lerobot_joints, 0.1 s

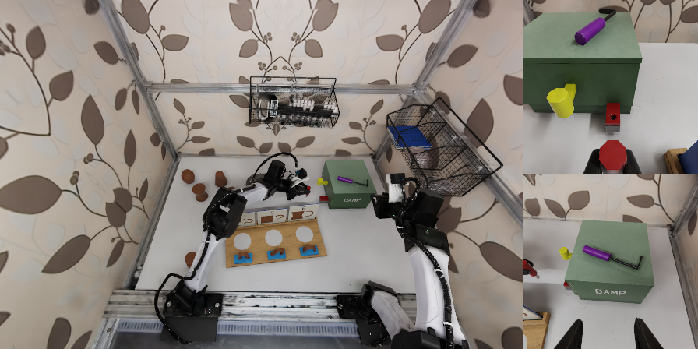R joints -19 51 50 -31 -20 -13, 299 -345 262, 86 7 -50, 9 -100 0, 40. L joints -33 136 99 7 50 25, 430 -132 113, 4 -94 -33, -100 -4 -1, 16. Camera -124 55 898, 63 1 -77, 1 -100 -1
{"right_j1.pos": -19.4, "right_j2.pos": 51.4, "right_j3.pos": 50.5, "right_j4.pos": -31.4, "right_j5.pos": -20.1, "right_j6.pos": -12.8, "right_grip.pos": 43, "left_j1.pos": -33.4, "left_j2.pos": 135.9, "left_j3.pos": 98.9, "left_j4.pos": 6.9, "left_j5.pos": 50.1, "left_j6.pos": 24.6, "left_grip.pos": 17}

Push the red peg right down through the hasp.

{"right_j1.pos": -19.4, "right_j2.pos": 51.4, "right_j3.pos": 50.5, "right_j4.pos": -31.4, "right_j5.pos": -20.1, "right_j6.pos": -12.8, "right_grip.pos": 43, "left_j1.pos": -33.4, "left_j2.pos": 136.1, "left_j3.pos": 99.3, "left_j4.pos": 6.8, "left_j5.pos": 49.9, "left_j6.pos": 24.4, "left_grip.pos": 11}
